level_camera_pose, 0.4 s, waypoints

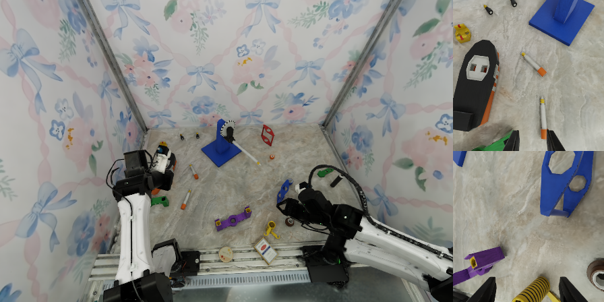R 243 749 294, -45 77 45, 82 56 -14, 55. L -221 630 381, 17 75 64, 97 -1 -24, 23. Camera 859, 1 78 62, 100 -1 0
R561687323455577545582556486055 L445658345517575564597499476023

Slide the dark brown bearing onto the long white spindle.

R565689319470588538593536489056 L443661335512582555598499481024
